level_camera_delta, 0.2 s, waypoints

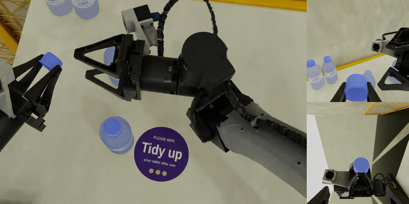R -103 460 199, -99 -1 13, -1 100 0, 80. L -169 467 200, 57 0 82, 82 0 -57, 30. Camera 701, 0 96 29, 100 0 0

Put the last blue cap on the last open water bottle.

R470500510498499499500 L500501500499499500470
